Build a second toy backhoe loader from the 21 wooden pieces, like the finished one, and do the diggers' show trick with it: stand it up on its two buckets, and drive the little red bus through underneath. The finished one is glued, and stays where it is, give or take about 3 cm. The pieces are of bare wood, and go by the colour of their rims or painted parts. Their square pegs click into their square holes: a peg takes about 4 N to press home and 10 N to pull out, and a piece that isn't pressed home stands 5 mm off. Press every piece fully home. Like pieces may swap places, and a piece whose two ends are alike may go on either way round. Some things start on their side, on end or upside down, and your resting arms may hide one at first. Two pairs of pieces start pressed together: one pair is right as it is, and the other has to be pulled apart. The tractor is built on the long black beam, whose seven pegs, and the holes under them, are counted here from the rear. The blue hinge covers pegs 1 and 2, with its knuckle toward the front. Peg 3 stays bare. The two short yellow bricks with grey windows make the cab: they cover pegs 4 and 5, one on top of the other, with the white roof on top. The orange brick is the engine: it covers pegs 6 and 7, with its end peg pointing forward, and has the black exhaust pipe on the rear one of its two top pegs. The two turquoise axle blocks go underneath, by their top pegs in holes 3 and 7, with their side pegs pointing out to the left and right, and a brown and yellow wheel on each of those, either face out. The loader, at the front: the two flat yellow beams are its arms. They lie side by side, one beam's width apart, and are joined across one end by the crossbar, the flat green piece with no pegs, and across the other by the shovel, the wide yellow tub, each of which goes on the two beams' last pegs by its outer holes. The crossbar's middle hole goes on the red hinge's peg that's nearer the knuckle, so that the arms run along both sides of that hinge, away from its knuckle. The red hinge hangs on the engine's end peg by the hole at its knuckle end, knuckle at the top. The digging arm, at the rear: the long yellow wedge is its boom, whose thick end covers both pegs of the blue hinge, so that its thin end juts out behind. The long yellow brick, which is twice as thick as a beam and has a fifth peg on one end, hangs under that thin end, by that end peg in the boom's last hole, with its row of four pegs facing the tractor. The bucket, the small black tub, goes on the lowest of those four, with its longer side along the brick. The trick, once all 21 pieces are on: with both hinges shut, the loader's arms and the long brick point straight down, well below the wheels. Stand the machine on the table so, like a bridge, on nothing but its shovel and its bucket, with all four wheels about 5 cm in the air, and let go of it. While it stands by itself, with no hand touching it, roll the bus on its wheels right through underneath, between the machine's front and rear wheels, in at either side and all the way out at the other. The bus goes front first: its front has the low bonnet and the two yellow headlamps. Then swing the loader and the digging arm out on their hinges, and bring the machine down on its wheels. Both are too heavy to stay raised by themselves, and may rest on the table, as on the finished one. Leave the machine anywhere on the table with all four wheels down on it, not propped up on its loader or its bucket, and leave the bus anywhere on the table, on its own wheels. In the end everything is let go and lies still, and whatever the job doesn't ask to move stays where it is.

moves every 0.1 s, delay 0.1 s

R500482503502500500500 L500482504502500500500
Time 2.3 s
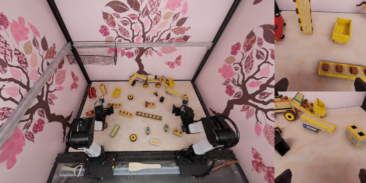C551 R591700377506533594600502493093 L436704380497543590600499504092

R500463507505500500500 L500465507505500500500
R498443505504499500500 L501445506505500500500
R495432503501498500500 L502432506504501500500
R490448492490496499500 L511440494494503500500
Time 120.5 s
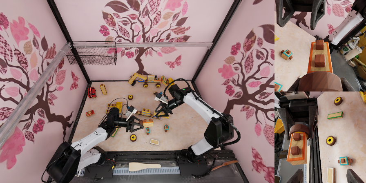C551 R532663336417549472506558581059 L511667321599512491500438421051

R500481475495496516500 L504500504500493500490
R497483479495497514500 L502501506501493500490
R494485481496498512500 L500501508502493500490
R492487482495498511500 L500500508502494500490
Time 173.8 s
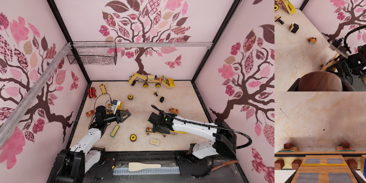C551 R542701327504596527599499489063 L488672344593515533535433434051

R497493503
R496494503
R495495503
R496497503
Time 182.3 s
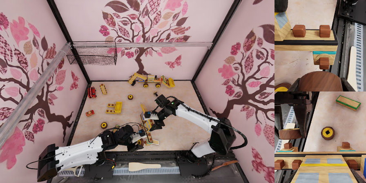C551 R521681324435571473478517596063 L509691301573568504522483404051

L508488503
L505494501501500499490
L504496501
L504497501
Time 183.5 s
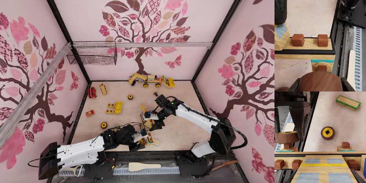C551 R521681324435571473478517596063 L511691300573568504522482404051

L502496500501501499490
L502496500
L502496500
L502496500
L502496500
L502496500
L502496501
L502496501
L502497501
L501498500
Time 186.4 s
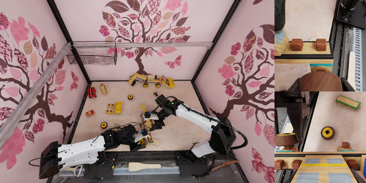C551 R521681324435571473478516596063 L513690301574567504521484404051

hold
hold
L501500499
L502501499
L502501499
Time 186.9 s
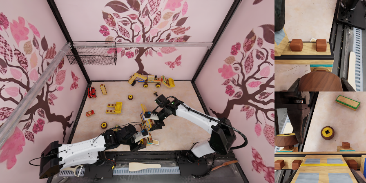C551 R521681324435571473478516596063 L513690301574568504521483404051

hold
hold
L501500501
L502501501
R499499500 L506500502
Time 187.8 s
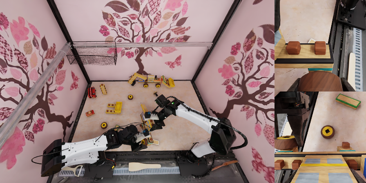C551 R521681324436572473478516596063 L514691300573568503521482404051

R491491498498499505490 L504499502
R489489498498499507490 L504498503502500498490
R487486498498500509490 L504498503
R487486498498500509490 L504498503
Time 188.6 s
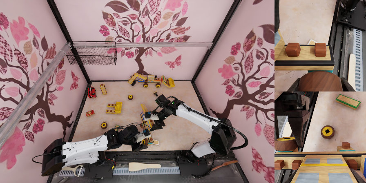C551 R521681324436572473478516596063 L515692301574568504521482404051

R488488498497500508490 L502498502
R488488498497500508490 L502498502
R489489498498499507490 L502498501
R490489499498499507490 L502498501
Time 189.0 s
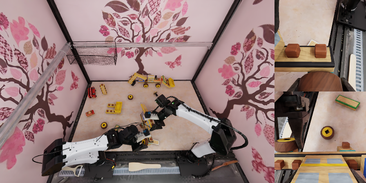C551 R521681324435571473478516596063 L515692301574568504521483404051

R490489498498499507490 L502498501
R493492499498500505490 L501498501
R495495500498500503490 L500499501
R497498500499500502490 L499499502501500499490
R499500501499500501490 L499499502500499500490
R500501501 L499499501
R500501501499500500490 L496498500
L493497501
R500502500 L492497500
R501502500 L493497499
R501503501 L495499499
R501504500 L496500500
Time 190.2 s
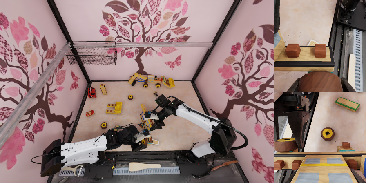C551 R521680324434570473478516596063 L515691301574567504521483404051

R502504500 L496500500
R502503500 L496500500
R502504500 L496500499
R502504500 L496500499
R503505500 L497501499
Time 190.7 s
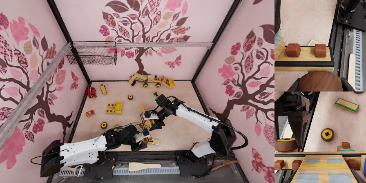C551 R520680324433569473478516596063 L514690301574567505522483404051

R503505500 L498502499
R504506500500500497490 L499502499
R504505499500500497490 L499502499
R504505499501500497490 L499502499
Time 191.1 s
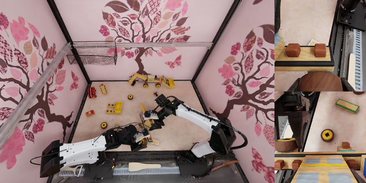C551 R520680324433569473477516596063 L514690301574567505522483404051

R504505499501500497490 L499502499
R504505499500500497490 L499502499
R504505499 L499502499
R504505499 L499502499
R504504499 L499502499
R504504499 L499502499
R503504500 L499502499
R503504500 L502504499
R503504500 L505505499500501501490
R503504499 L505505499500501501529
R503503500 L504504500500500500529
L502502500500500500521
R497497499 L501504500
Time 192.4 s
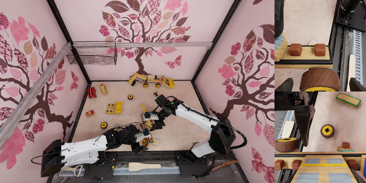C551 R522682324437573473478516596063 L515690301575566504521483404078

R496495499499501503490 L500505499
R496495500499501503490 L499506499
R496495500499501503490 L499506499
R496495500499501503490 L499505499
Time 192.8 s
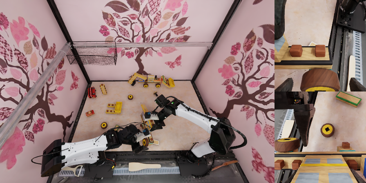C551 R522682324437573473478516596063 L515690301575566504521483404078

R496496499499500503490 L493490501501499499500
R497496498 L488475503502498497500
R498496498 L487473503502498497500
R502487506501503506490 L483472501
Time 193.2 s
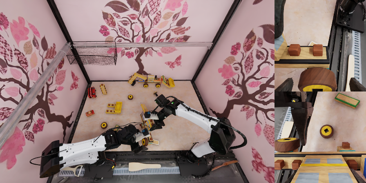C551 R521682324436572473478516596063 L513687301576564506521483404078

R507478514503506510490 L479474499
R518480523504511509490 L480489504500499507489
R527485527503514507490 L483503509500499514489
R523493520502511503490 L489511509499499515493
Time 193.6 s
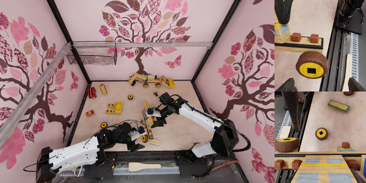C551 R526677331428567482487512598063 L508682302575566508523485404068

R525499520500511501490 L490519512500499519500
R527500521500511501490 L490523515501498521500
R525500517500510501490 L492514516503498517500
R528500519501511500490 L491515518503497517500
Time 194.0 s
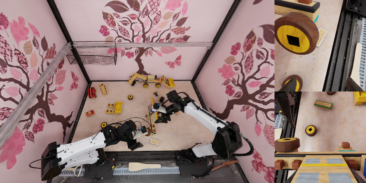C551 R535677339426566493503514599063 L507691305560580505526487404068

R528501519500510499490 L489516519502497519500
R524501516500508499490 L489514517502498517500
R527500519501510499490 L487515516501498519500
R528499521501510499490 L483517515501499521500
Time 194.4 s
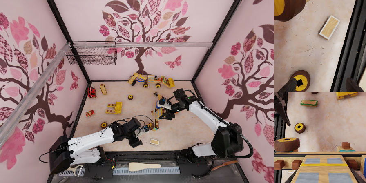C551 R543677345425566502515514598063 L505697309546589506529491405068

R526499520501509499490 L484514514501499519500
R529500522500510498490 L480516514500500521500
R528501522500510498490 L478515512499500522500
R526501521500510498490 L480513511499500520500
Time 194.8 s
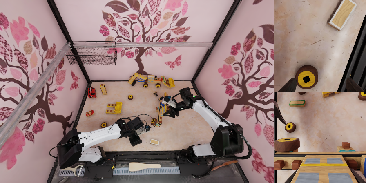C551 R552678352426567511528515595063 L503703313529596505530496405068

R524501519500509498490 L479512509498501520500
R520501517500508498490 L478509507498501519500
R519501517500507497490 L478507507498501518500
R517501516500506497490 L479506505498501517500
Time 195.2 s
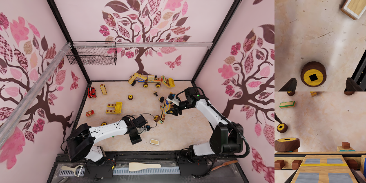C551 R558679356428567517537517591063 L500708315514599502529498404068

R513500514501505497490 L481503503498501514500
R512501512501504497490 L484503502499500511500
R511501511500504497490 L485504501499500509500
R512502511500504497490 L486505501499500509500
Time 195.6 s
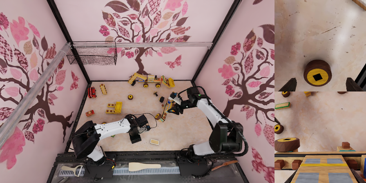C551 R561679358429567520541517590063 L498710316508600501528499404068

R512502511500504497490 L486507500499500509500
R512502511500504497490 L486508500499499508500
R510501510500504496490 L487507501499499507500
R508501509501503496490 L487505500499499507500
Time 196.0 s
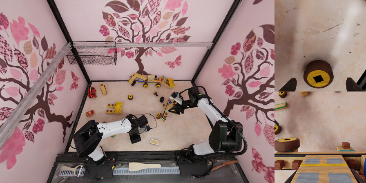C551 R563680359429567521544519588063 L498712317505600501528499404068

R507500508501502496490 L486505499499499507500
R507500508501502496490 L486503498499500507500
R506500508501502496490 L486503498499500507500
R506500507501502496490 L485503498499499507500
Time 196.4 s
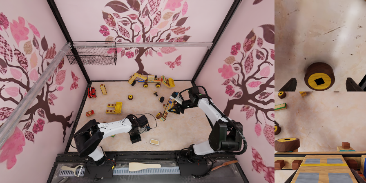C551 R564679360429567522545518588063 L498712317506600501528500404068

R506501506501501497490 L485503498499499507500
R505502504 L486502497498499506500
R503502502 L488502497498499505500
L492501497499500504500
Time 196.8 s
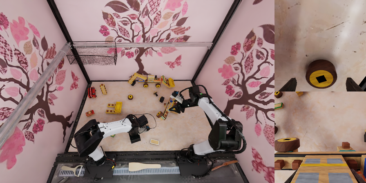C551 R565680361431569523547517587063 L496713317502600501529500404068

L496501498
L499501498
L500500499
hold
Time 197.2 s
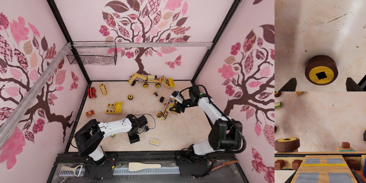C551 R565680361432569523547517587063 L494713317499600500529500404068

hold
hold
hold
L502504499
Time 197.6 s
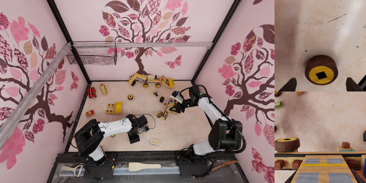C551 R565680361432569523546516587063 L494713317499600500529500404068

L502508499500502499500
L502508499
L503508501
L505508502
L505508502
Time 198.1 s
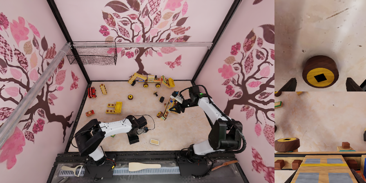C551 R565680361432569523546517587063 L493716316498600499528500404068

L505508502
L505508502
L505506502
L505505502
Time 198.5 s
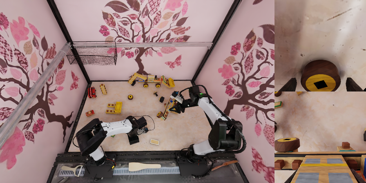C551 R565680361432569523546517587063 L493718316498600499528500404068

L505503502
L505502502
L504502501
L503502501
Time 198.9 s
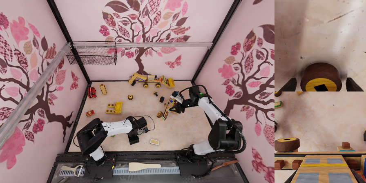C551 R565680361432569523546517587063 L494718316499600500528500404068

L503502501
L503502501
L502502500
L502501500
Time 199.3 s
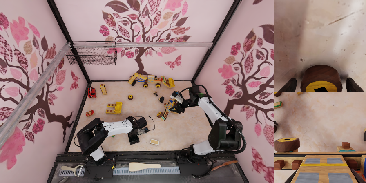C551 R565680361432569523546517587063 L494719317500600500527500404068

L501501500500500500469
L500500500500500500469
L500500500500500500483
L500499500500500500487
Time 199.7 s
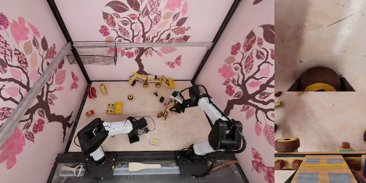C551 R565680361432569523546517587063 L494719316500600500527500404051

L500499500500500500487
L500499500500500500487
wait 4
R495497497503497500490 L502492502501500499490
R491493493506494500490 L505485503501500498490
R488491490509491500490 L507477505502500497490
R485489488511489500490 L510471507503500495490
R480496479511484498490 L510471508505502490490
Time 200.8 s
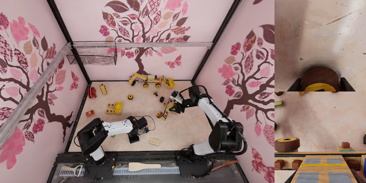C551 R564678360431569524543512590063 L495717317499600500527500404051

R476504471511480497490 L507474507505504486490
R474510464511477496490 L508478509507507482490
R475513462511477495490 L511483510508509479490
R477514462511477494490 L516485513509510477490
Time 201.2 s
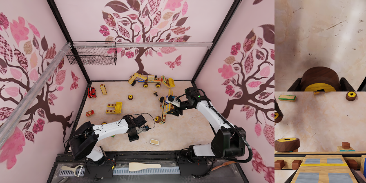C551 R555677351429568517521498598063 L496710318513599506522503403051

R478517463511477493490 L523484515511511475490
R480519464510477492490 L526481517513512474490
R482522466510478491490 L528479517515512473490
R484522467511479491490 L528477518517512473490
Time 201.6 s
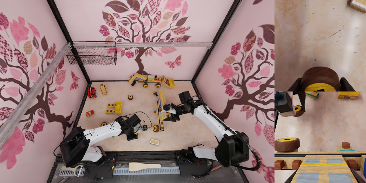C551 R546678339428569505495488599063 L498708321532594513514509401051

R485523467511480491490 L529475519518513473490
R488521473511483492490 L529472520519513473490
R491520479510485492490 L530470521520513473490
R497518490507492493490 L530469520522513474490
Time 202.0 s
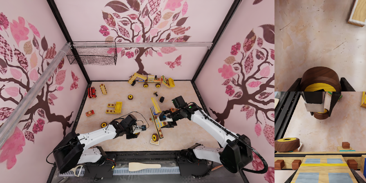C551 R540682328431572495473481594063 L502706325550584521507520402051

R502515498505496494490 L530467520523513474490
R505513502504500495490 L529467520524512475490
R505512503503500496490 L528467520525512475490
R505512502503501496490 L527464520527511475490
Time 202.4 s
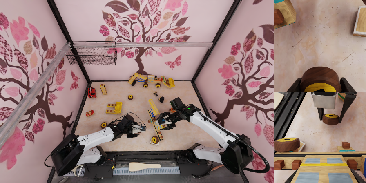C551 R539683327432574494469479593063 L506704328565571527501535406051

R505512502502501496490 L527461519528511475490
R504510502502501497490 L528461520528511476490
R502505502 L528461520528511477490
R500502501 L530462520524508480490
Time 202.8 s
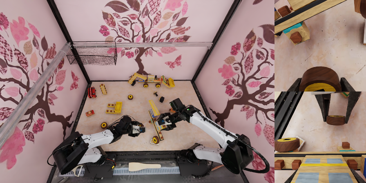C551 R540685327435576496469478593063 L511702332577555533500552415051

L530462518519506483490
L528462515515505485490
L525463514512504486490
L520466511510503488490
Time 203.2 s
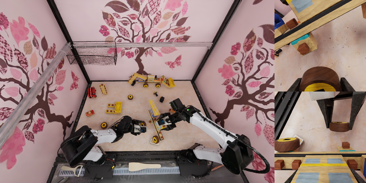C551 R540686327435576497469477592063 L515701335580548536501559419051

L515471508508502490490
L511476505506502491490
L508480505506502492490
L508481504505502493490
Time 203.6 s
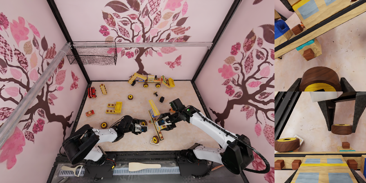C551 R540686327435576497469477592063 L516700336581546536501560420051

L507481505505501493490
L507481505505501493490
L507481506505501493490
L507481506505501493490
L507481506505501493490
L507481506505501493490
L507481506505501493490
L507482505505501493490
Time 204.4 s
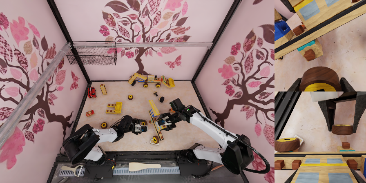C551 R540686327435576497469477592063 L517699336582544537502561421051

L507485504504501494490
L505489503503501496490
L503493502
L502495502
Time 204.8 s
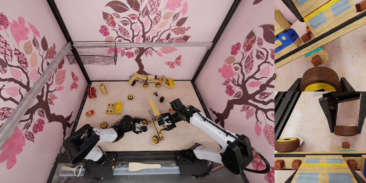C551 R540686327435576497469477592063 L518696337584540537504564423051

L501497502
hold
hold
hold
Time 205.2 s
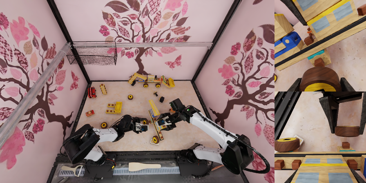C551 R540686327435576497469477592063 L519695337585539537504564423051

hold
L506492500501500498490
L514484499502501496490
L516483497501501496490
L515487495
L507499496498498500490
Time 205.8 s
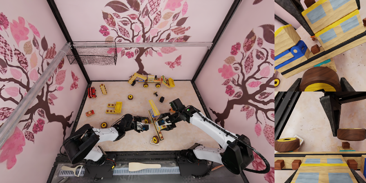C551 R540686327435576497469477592063 L523691337587534536505565425051

L501507498497497502490
L498509501497497502490
L497511500497497503490
L496514499497497504490
